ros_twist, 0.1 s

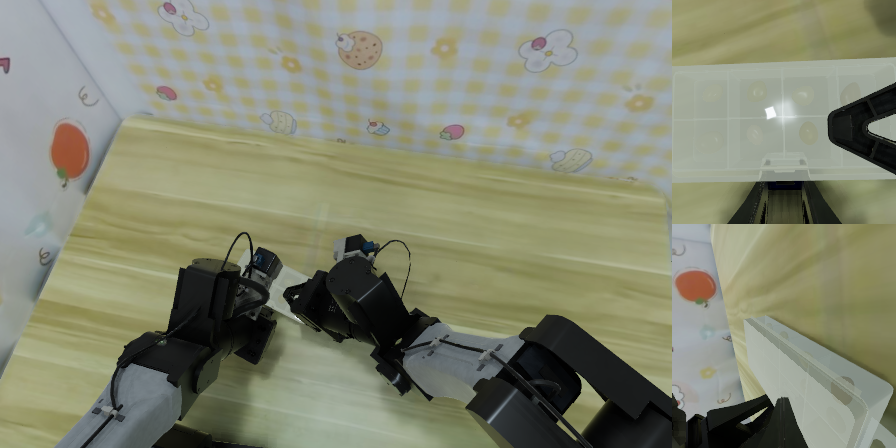R 244 133 38, 31 79 -52, -19 -49 -85, 0. L 216 180 15, 45 -16 -88, -36 -93 -2, 25. Camera 61 10 723, 40 9 -91, 11 -99 -5

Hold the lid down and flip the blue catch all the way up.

right_twist: {linear: {x: 0.000, y: 0.000, z: 0.000}, angular: {x: 0.00, y: 0.00, z: 0.00}}
right_gripper: {position: 0.000}
left_twist: {linear: {x: -0.003, y: 0.000, z: -0.002}, angular: {x: 0.00, y: 0.00, z: 0.00}}
left_gripper: {position: 0.023}
